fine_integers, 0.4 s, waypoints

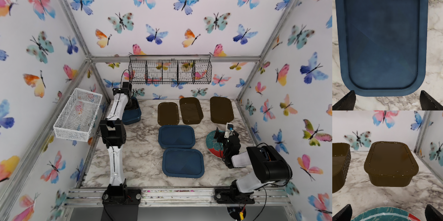R 366 -321 113, 96 -18 -22, -18 -98 4, 93. L 523 324 138, 31 11 -95, 34 -94 0, 80. Camera -122 67 906, 64 0 -77, -1 -100 0
36604,-32117,11293,23393,-1678,18656,9280,52283,32416,13772,-30021,-5249,-5035,8048

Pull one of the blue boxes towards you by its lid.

36605,-32117,11295,23393,-1678,18657,9280,52241,32513,12550,-30013,-5349,-4449,8030
